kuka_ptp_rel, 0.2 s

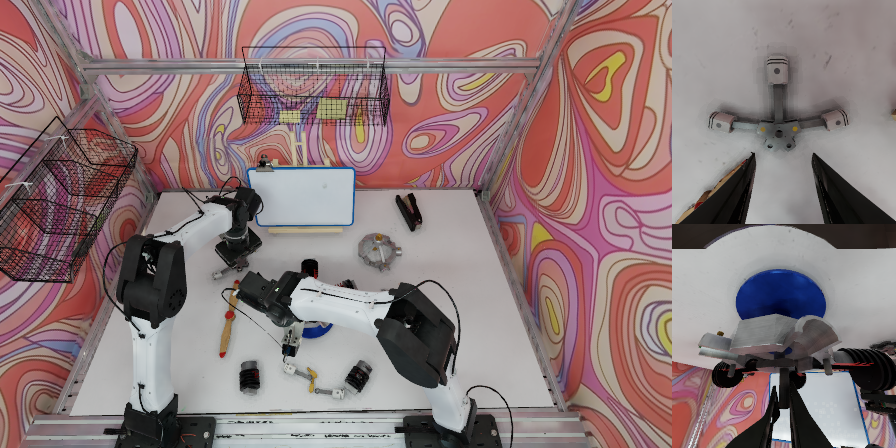R joints 62 115 89 -55 35 -107, 276 16 110, 57 -15 -81, 24 97 -1, 10. L joints -16 125 100 -59 -10 -62, 436 211 55, 15 15 -98, 72 -69 0, 55. Camera -124 -58 881, 64 0 -77, -1 -100 0

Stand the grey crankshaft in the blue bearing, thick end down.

R: PTP_REL {A1 0.02, A2 0.17, A3 -0.69, A4 0.85, A5 0.00, A6 0.02}
R: GRIP(0.0)
L: GRIP(54.3)
